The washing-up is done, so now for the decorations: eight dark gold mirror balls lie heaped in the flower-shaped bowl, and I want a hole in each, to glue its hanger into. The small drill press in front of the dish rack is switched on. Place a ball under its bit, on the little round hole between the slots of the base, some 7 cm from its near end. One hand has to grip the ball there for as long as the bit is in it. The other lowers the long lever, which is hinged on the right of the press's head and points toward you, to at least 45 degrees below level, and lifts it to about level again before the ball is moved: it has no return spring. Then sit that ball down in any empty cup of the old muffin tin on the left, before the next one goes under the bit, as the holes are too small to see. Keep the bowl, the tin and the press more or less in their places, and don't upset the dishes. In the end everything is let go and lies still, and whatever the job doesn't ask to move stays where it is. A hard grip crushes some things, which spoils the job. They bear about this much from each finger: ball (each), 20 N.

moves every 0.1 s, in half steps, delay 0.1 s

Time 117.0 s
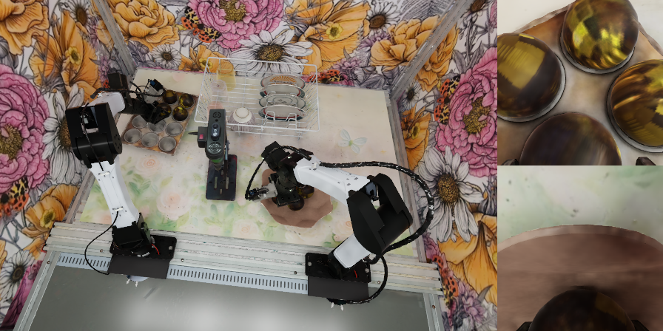C563 R528717329494600500475499597057 L419717422553571546566499425068

R468452504511524528500 L484418476
R461444506512528532500 L480400468
R452434507514530539500 L479388469508500499500
R448428508516532543500 L478384473511500499500
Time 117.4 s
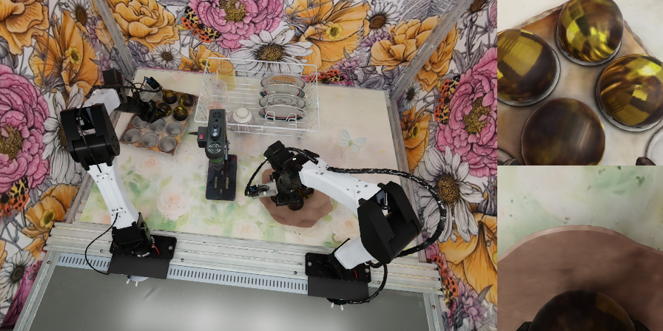C563 R526712328486599504485494599057 L417710418553573544567497425068

R449428507516532543500 L487412481510500498500
R451432508516530540500 L496442486507502498500
R454440511514526536500 L505464488504502495500
R463454510512520529500 L506470492504502495500
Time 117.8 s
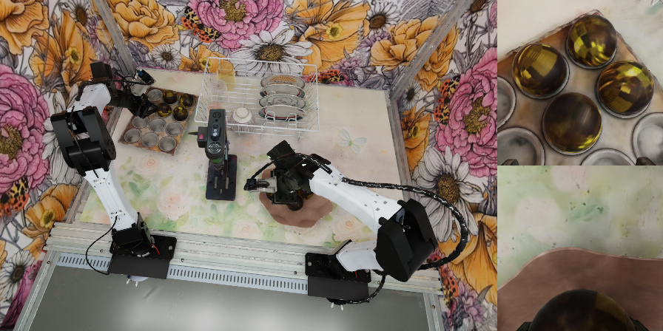C563 R522704328473595514500486599057 L414701416551572546567500426068

R467458511511516528500 L505470494505502497500
R468460512511514525500 L505468497507502495500
R468456512512512526500 L505468497507502495500
R467456514512510526500 L504472498505502497500
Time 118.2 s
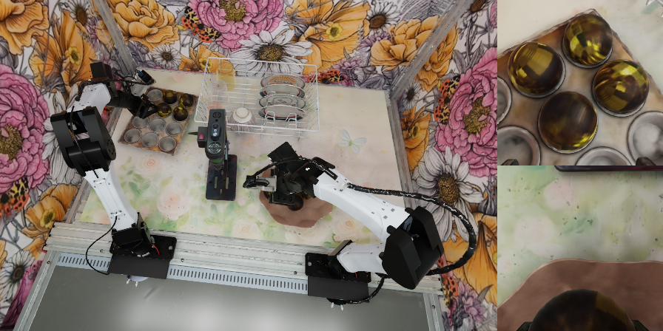C563 R520701327469593518509484598057 L414700416552572546567499426068

R468456512512510526500 L501484498
R468456512511510525500 L498496499
R468458512512510523500
R471462512510508522500 L497504500
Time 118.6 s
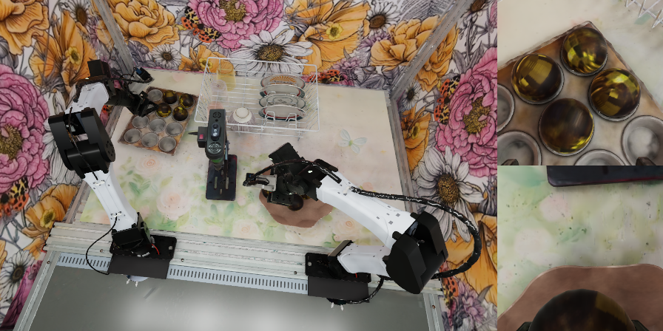C563 R518698327465591522514482597057 L415697415553570547566500425068

R476466513510506519500 L499502502
R478470513510504516500
R478470513510502516500
R478470513510502516500 L500504503
